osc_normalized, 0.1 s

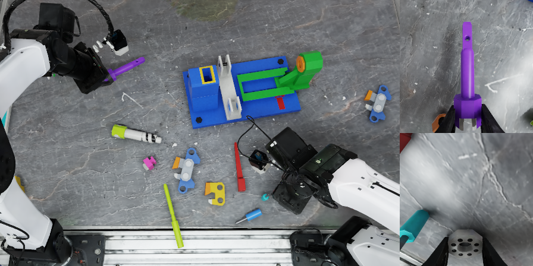R 128 -208 16, 1 0 -100, 80 -60 1, 39. L 403 226 60, 23 -33 -92, -83 -55 -2, 29. Camera 3 6 815, 32 -1 -95, -1 -100 1

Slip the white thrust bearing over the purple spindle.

[0.008, 0.003, 0.077, 0.000, 0.000, 0.000, 1.00, -0.015, -0.075, 0.051, -0.044, -0.035, -0.045, 1.00]
